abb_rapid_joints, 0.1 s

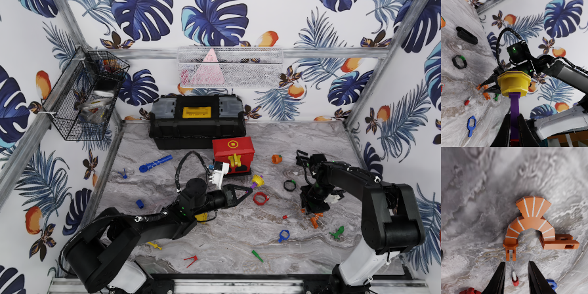R joints 5 99 58 -51 -6 82, 273 -261 38, -5 10 -99, -97 -23 3, 27. L joints -41 85 31 49 30 -64, 254 -27 208, 33 -94 -9, -35 -21 91, 8. Camera -122 54 900, 63 1 -78, 1 -100 0
T_ROB_R: MoveAbsJ [5.1,98.7,58.2,-51.4,-5.9,81.7], vmax, fine, tool0;
T_ROB_R: g_MoveTo 26.5;
T_ROB_L: MoveAbsJ [-41.0,85.2,30.6,48.6,29.5,-63.6], vmax, fine, tool0;
T_ROB_L: g_MoveTo 8.4;

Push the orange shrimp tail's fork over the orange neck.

T_ROB_R: MoveAbsJ [5.4,99.8,57.0,-48.1,-5.9,81.8], vmax, fine, tool0;
T_ROB_R: g_MoveTo 26.2;
T_ROB_L: g_MoveTo 0.0;
